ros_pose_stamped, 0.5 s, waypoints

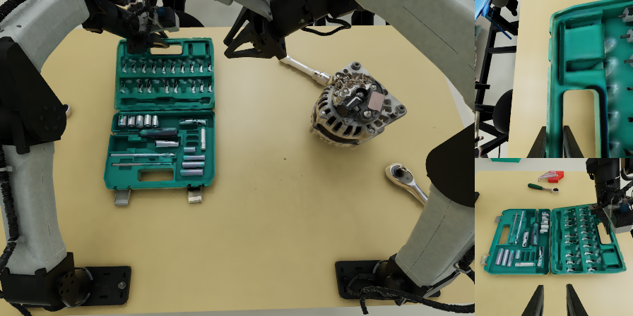R 401 -2 214, -1 81 -59, 100 2 1, 22. L 578 174 54, 32 -56 -76, -93 -3 -37, 16. Camera 67 -3 554, 34 -2 -94, -2 -100 1
right_pose: {position: {x: 0.4013, y: -0.0015, z: 0.2144}, orientation: {x: -0.624, y: -0.637, z: -0.321, w: 0.320}}
right_gripper: {position: 0.0224}
left_pose: {position: {x: 0.5776, y: 0.1740, z: 0.0542}, orientation: {x: 0.634, y: -0.692, z: 0.336, w: 0.077}}
left_gripper: {position: 0.0164}

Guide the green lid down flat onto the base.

right_gripper: {position: 0.0216}
left_pose: {position: {x: 0.5660, y: 0.1738, z: 0.0984}, orientation: {x: 0.602, y: -0.699, z: 0.387, w: 0.018}}
left_gripper: {position: 0.0133}
